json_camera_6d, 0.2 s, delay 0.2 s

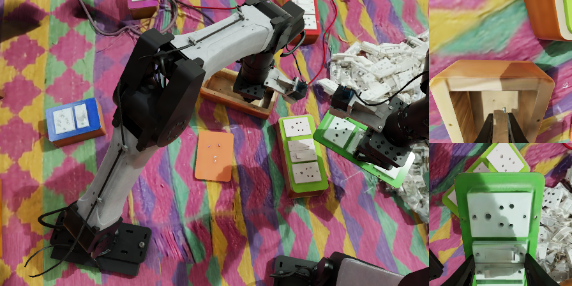R 282 1 590, -13 25 96, 56 -78 28, 56. L 84 -114 756, -1 37 93, -35 87 -35, 18. Camera 704, 0 -33 -94
{"right": {"position": [0.282, 0.001, 0.590], "rotation": [-0.817, -0.575, 0.041, 0.563, -0.779, 0.276], "gripper": 0.056}, "left": {"position": [0.084, -0.114, 0.756], "rotation": [0.937, 0.329, -0.116, -0.348, 0.869, -0.351], "gripper": 0.018}}

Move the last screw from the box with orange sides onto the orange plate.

{"right": {"position": [0.282, 0.001, 0.590], "rotation": [-0.817, -0.575, 0.041, 0.563, -0.779, 0.277], "gripper": 0.049}, "left": {"position": [0.082, -0.110, 0.760], "rotation": [0.934, 0.339, -0.110, -0.356, 0.864, -0.357], "gripper": 0.019}}
